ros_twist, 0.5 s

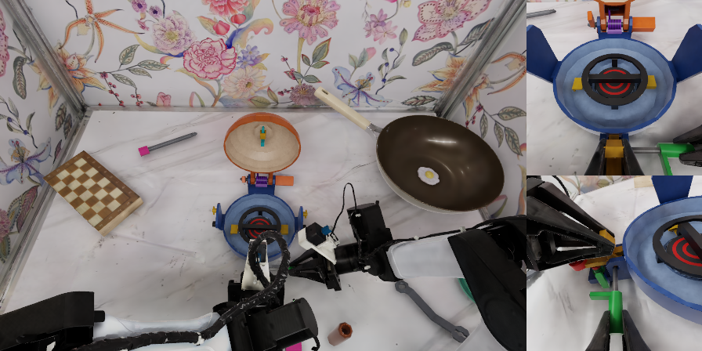R 234 -70 31, -6 92 -38, 97 -4 -26, 12. L 228 10 59, 86 -2 -51, -3 -100 0, 15. Camera 8 8 696, 58 -1 -81, 0 -100 1

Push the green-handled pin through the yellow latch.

right_twist: {linear: {x: -0.005, y: 0.008, z: -0.001}, angular: {x: 0.00, y: 0.18, z: -0.01}}
right_gripper: {position: 0.000}
left_twist: {linear: {x: 0.001, y: 0.001, z: 0.001}, angular: {x: -0.01, y: -0.01, z: 0.00}}
left_gripper: {position: 0.000}
